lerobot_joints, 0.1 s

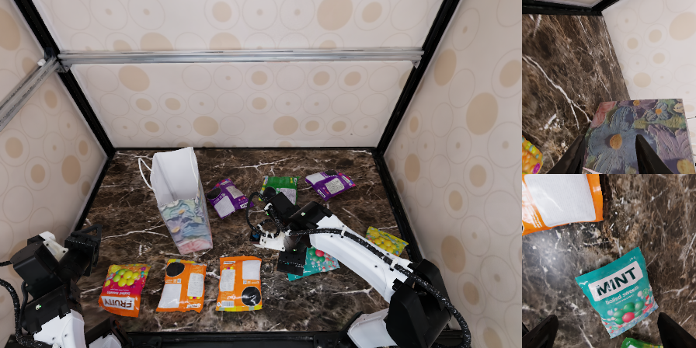R joints 39 81 64 -64 5 -40, 220 -146 123, 18 4 -98, 97 -19 17, 93. L joints 37 32 30 -28 31 -53, 237 370 204, 91 2 -41, 39 -34 85, 45. Camera -129 -57 884, 64 -1 -77, -1 -100 0
{"right_j1.pos": 38.9, "right_j2.pos": 81.2, "right_j3.pos": 64.3, "right_j4.pos": -63.7, "right_j5.pos": 5.1, "right_j6.pos": -40.5, "right_grip.pos": 99, "left_j1.pos": 37.0, "left_j2.pos": 31.7, "left_j3.pos": 30.2, "left_j4.pos": -27.9, "left_j5.pos": 31.1, "left_j6.pos": -53.1, "left_grip.pos": 47}

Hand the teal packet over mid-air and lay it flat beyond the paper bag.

{"right_j1.pos": 32.0, "right_j2.pos": 79.8, "right_j3.pos": 63.1, "right_j4.pos": -66.4, "right_j5.pos": 2.8, "right_j6.pos": -62.8, "right_grip.pos": 100, "left_j1.pos": 37.0, "left_j2.pos": 31.7, "left_j3.pos": 30.2, "left_j4.pos": -27.9, "left_j5.pos": 31.1, "left_j6.pos": -53.1, "left_grip.pos": 47}
